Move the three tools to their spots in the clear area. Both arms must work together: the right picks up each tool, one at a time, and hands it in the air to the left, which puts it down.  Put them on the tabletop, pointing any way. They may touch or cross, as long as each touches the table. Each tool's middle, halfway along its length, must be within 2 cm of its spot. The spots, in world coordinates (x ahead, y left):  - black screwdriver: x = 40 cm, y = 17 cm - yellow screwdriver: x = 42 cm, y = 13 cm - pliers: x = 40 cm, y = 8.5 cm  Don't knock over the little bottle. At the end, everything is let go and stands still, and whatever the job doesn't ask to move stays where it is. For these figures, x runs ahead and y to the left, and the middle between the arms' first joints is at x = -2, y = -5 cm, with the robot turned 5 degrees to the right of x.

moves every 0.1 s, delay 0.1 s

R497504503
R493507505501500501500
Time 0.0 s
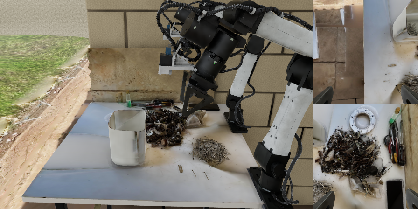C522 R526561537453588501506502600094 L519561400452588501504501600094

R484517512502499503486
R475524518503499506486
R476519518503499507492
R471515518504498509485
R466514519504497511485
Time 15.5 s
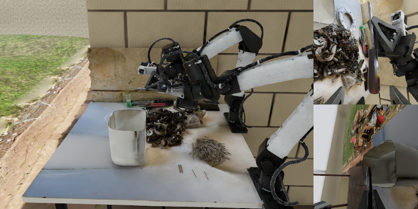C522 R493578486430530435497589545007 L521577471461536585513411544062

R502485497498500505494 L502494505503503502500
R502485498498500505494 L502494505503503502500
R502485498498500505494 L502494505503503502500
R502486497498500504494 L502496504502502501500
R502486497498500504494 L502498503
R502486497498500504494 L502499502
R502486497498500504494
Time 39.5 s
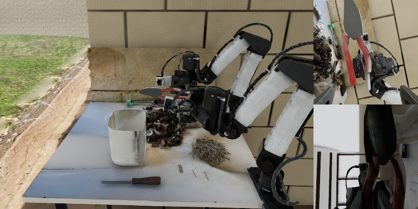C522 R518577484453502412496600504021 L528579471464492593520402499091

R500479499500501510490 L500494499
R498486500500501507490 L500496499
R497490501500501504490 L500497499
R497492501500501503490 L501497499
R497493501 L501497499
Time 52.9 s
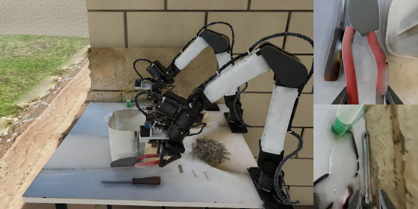C522 R491622579453571552508445583025 L505622430453588500488493599049

R503500499
R503500499
R502500499
R502502500 L500502500
R502504501 L499504500
R501510504 L499510500
R500515507 L499515500
R500515507 L500513500
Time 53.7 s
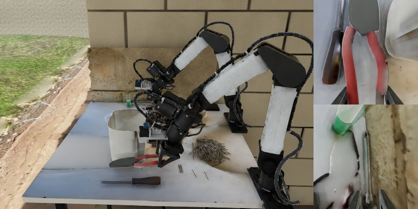C522 R491624578454572552508445583025 L503623431452588500488493599049

R498513508500499500495 L503516499
R496509510500499502495 L505517498
R494507511501499503500 L507519498
R495506511 L509520497499500497490
R495506510 L511520496499500497490
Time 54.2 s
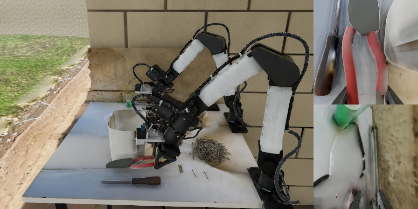C522 R491629579455573552507445583020 L501626432451587501488492599049

R495506511 L511520496499500497490
R495506511 L511519496499500497490
R496506510 L511519496499500497490
R497506509 L511517496499500497490
R498506508 L511515496499500497490
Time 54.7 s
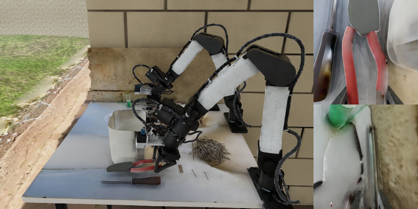C522 R490630581454571553509444583020 L501629431450587501488492599049

R499505507 L511513496499500497490
R499505506 L511512496499500497490
R499505505 L512512496499500496490
R499504505 L512513496499500496490
R499504505 L513513496499500496490
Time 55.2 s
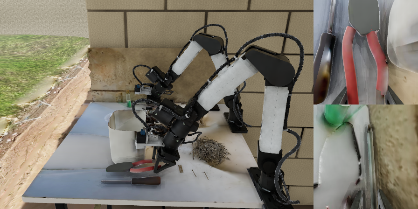C522 R490630582454571553509444582020 L501629432450587501488492599049

R499504505 L513512496499500496490
R499504505 L512512496499500496490
R499504505 L512512496499501496490
R499504505 L512512496499501496490
R498503504 L513512496499501496490
R498502501 L512512496499500496490
R499502501 L512512496499500496490
R499502501 L512512496499501496490
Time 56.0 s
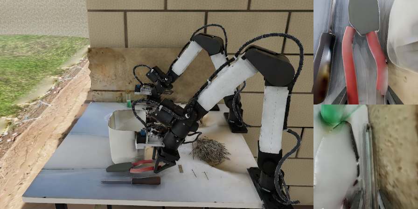C522 R490631583453571553508444583020 L501629432450587501488492599049

R499502500 L512512496499501496490
R499502500 L512512496499501496490
R499502501 L512512496499500496490
R499502500 L513512496499500496490
R499502500 L511511496499500496490
R499502501 L510509497499501497490
R499502501 L509508497499501497490
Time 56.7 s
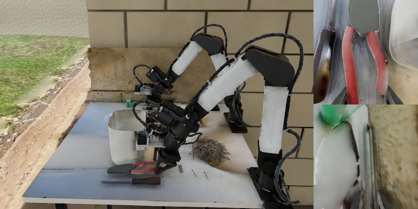C522 R490631583453571552508444583020 L502630431451587501488492599049

R499502501 L509508497499501497490
R499502500 L509508497
R499502500 L509508497499500497490
R499502500 L509508497
R500502501 L508507497
R500502501 L507506498
R500502500 L506505498
R500502500 L505505498
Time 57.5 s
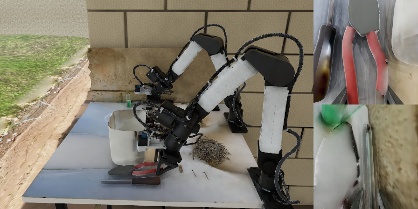C522 R490631583453571552508444583020 L503631431452588500488493599049

R500502501 L504503499
R500502500 L504503499
R500503502499500499495 L502505498
R500504504499500499495 L501507498
R501504505499500499495 L500507499
R501503504 L500505499
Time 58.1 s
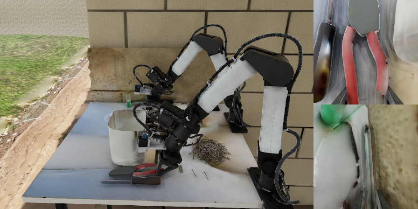C522 R490631583452571552508445583015 L503632431452588500488493599049

R502503502 L501505499
R502503502 L502505499
R502503502500500498487 L503505499500501498514
R502503502500500498487 L503505499500501498511
R503499501499501499489 L504503499500501498509
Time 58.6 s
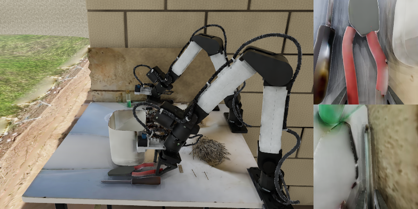C522 R490631584452571552507444583011 L501631431450586501488492599059

R505496500499501499489 L509502498499501496500
R509485497499501499489 L513495497499501494500
R513475495 L515488496499501494500
R518460489497501500490 L518476496499501495500
R521444484497501503490 L520467497500501495500
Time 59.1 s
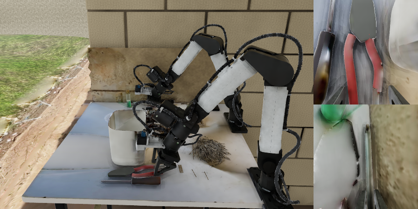C522 R491631583453573550505446584011 L501630431449586501488491599059

R520428478493500509490 L524461498502502496500
R517422473490500513490 L528462498504503496500
R517425466485499514490 L534465500507505495500
R517430461482499514490 L537466503509506495500
R514437456479499513490 L537466506511508495500
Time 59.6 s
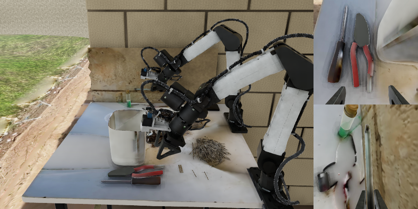C522 R498607573445573540509457590011 L505611432441581507491485598059

R510438452477499513490 L536465507512508496500
R505442450476498512490 L534468509514509495500
R503448447476498511490 L533471512514509495500
R501458455480497509490 L529481512511508493500
R501463454480497508490 L528484515512509493500
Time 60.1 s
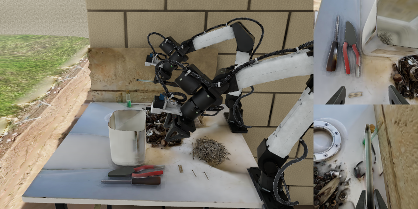C522 R501595561438576521511481598011 L511597434437575521498472596059

R501463452478498508490 L527484518514509493500
R501463459483498508490 L525488515512507493500
R499460455482498509490 L523485517514507493500
R499460453480498509490 L522484520516508493500
R499463460483498508490 L521488517513507493500
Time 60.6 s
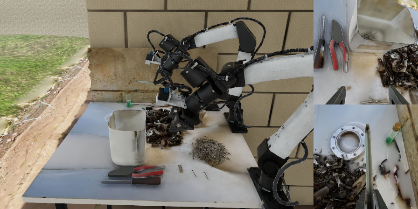C522 R500592546437578501509507599011 L514590439439571535505459591059

R499463457481497508490 L521487519514507493500
R499462453479497508490 L521486522516508493500
R499463460483497508490 L519488519513507494500
R499462455481497508490 L519487522515508494500
R499461453479497509490 L517484526516508495500
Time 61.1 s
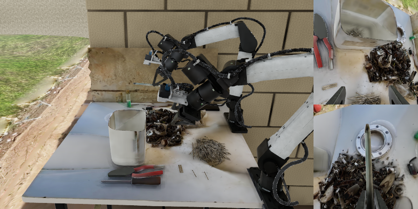C522 R499590533437576483507528596011 L517587444443568546507448585059

R499462460482498509490 L516485523514508496500
R499462456480497509490 L514484526516509497500
R498462453478497509490 L513483528517509497500
R498465460482497509490 L513485525515508497500
R499465455480496510490 L514487527516509496500
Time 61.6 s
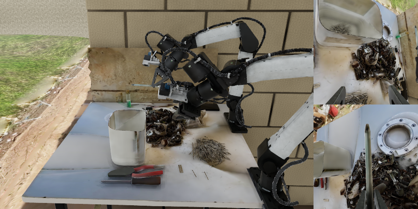C522 R498587520437570465506548587011 L518583451446561558510436576059

R499467453477496509490 L514488528517509496500
R501469460481497509490 L514492524514509495500
R500467456479496509490 L515495525514510494500
R499465453477496510490 L515497527515510493500
R500465460481496510490 L515501523513509493500
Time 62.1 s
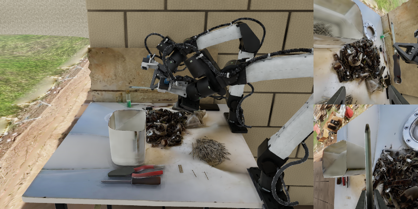C522 R497586507437560451505566575011 L518577459449550570515425565059

R500464459480496510490 L515502523513509493500
R499462462480497510490 L513502522512509493500
R500463461480496510490 L513501523512509493500
R502464469485496509490 L513503518509509494500
R502464474486497510490 L513504515508508494500
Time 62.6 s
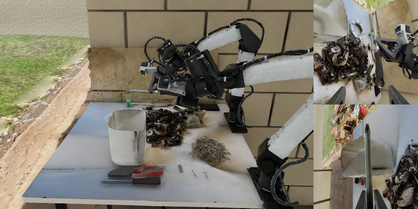C522 R496584496438550440503578562011 L519576465452542577516418555059

R502466476487497510490 L513504514507508494500
R503469475488497509490 L513505514507508494500
R504468476489496509490 L513507513506508494500
R503468479490496509490 L512507511505507494500
R504470482491497508490 L512508510504507494500
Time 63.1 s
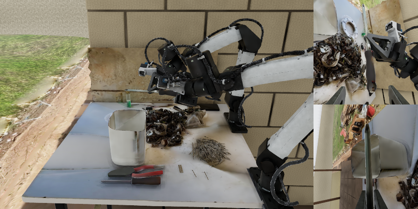C522 R495582490437542435501585553011 L520574468455536581517414548059

R504473482491497508490 L512507510504507494500
R505474481491496507490 L513508510504507494500
R505474482492496507490 L513509510503507493500
R505474484493496507490 L513510508502507494500
R505477487494497507490 L512511506502507494500
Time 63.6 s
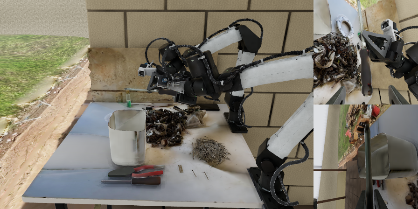C522 R495580487437537432500588548011 L520573470456533583518412545059

R505479489495497507490 L512511505501506494500
R505480490496497507490 L512511504501506494500
R505479490497497507490 L512512504500506494500
R506478490497497507490 L512512504500506494500
R506479490497497506490 L512512504500506494500
